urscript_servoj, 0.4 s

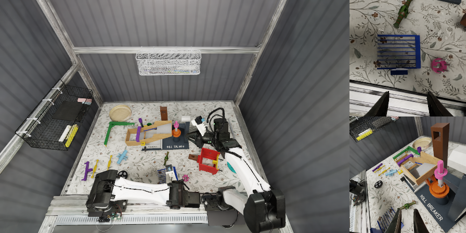R joints 7 64 46 -17 -53 -9, 277 -125 235, 35 87 -35, 81 -47 -35, 16. L joints -92 111 85 -69 -29 -105, 67 -42 98, 49 5 -87, 18 -98 5, 50. Camera -119 -55 894, 63 0 -78, -1 -100 -1
servoj([0.1232, 1.1247, 0.8083, -0.3023, -0.9300, -0.1486]) # right
rq_move(211) # right
servoj([-1.6081, 1.9417, 1.4873, -1.2057, -0.5001, -1.8331]) # left
rq_move(115) # left

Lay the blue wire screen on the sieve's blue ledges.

rq_move(212) # right
servoj([-1.6058, 1.9411, 1.4761, -1.2579, -0.5072, -1.8548]) # left
rq_move(112) # left
